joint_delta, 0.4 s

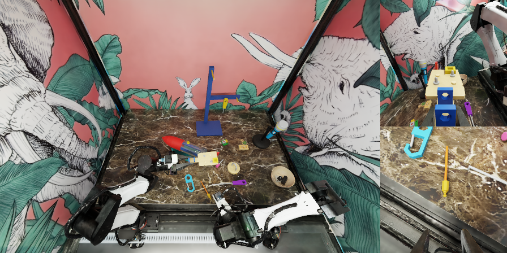R joints 105 71 33 -42 39 71, 49 -82 67, 56 30 -77, 49 -87 2, 36. L joints -24 73 20 73 60 0, 197 51 265, 6 -98 17, -95 -10 -28, 20. Camera -106 52 886, 62 0 -78, 0 -100 0

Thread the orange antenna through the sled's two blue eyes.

R464518482572538477501 L500500500500500500480
